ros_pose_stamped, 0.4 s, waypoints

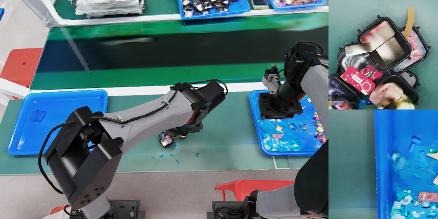R 279 -288 111, 5 -1 -100, 2 -100 1, 30. L 257 -16 73, 21 11 -97, 24 -97 -6, 44. Camera -3 0 702, 46 5 -89, 2 -100 -5
right_pose: {position: {x: 0.2785, y: -0.2878, z: 0.1107}, orientation: {x: 1.000, y: 0.009, z: 0.025, w: 0.006}}
right_gripper: {position: 0.0300}
left_pose: {position: {x: 0.2572, y: -0.0161, z: 0.0725}, orientation: {x: -0.986, y: -0.118, z: -0.114, w: 0.043}}
left_gripper: {position: 0.0438}

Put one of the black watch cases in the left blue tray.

right_pose: {position: {x: 0.2783, y: -0.2879, z: 0.1105}, orientation: {x: 1.000, y: 0.008, z: 0.024, w: 0.005}}
left_pose: {position: {x: 0.2296, y: 0.0003, z: 0.1124}, orientation: {x: -0.970, y: -0.187, z: -0.149, w: 0.032}}
left_gripper: {position: 0.0384}
